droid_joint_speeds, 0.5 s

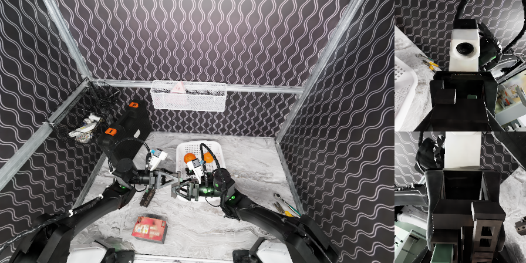R joints 40 74 35 36 -45 47, 205 26 267, 7 100 -3, 63 -7 -77, 55. L joints -24 79 38 45 70 -56, 233 30 285, -7 -100 1, -62 5 78, 41. Camera -74 -43 884, 68 -2 -73, -1 -100 1

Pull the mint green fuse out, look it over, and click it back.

[-0.17, -0.15, -0.05, -0.10, -0.18, -0.02, 0.28, 0.00, 0.00, -0.01, 0.01, 0.00, 0.00, 1.00]
